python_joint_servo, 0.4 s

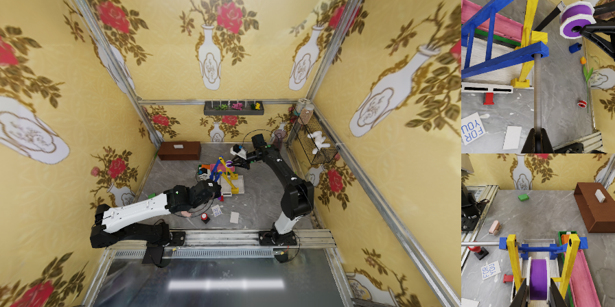R joints 16 96 89 -54 -58 -57, 321 -62 277, 1 89 -46, 100 -1 0, 20. L joints -69 71 66 -40 -24 -72, 184 9 256, 62 -45 -64, 0 -82 58, 6. Camera -134 -53 893, 65 0 -76, 0 -100 -1
right.servo_j([0.286, 1.681, 1.545, -0.944, -1.017, -0.998])
right.gripper.move(0.020)
left.servo_j([-1.206, 1.245, 1.147, -0.702, -0.414, -1.253])
left.gripper.move(0.006)

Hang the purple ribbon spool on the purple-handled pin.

right.servo_j([0.296, 1.679, 1.545, -0.946, -1.038, -0.993])
right.gripper.move(0.000)
left.gripper.move(0.000)
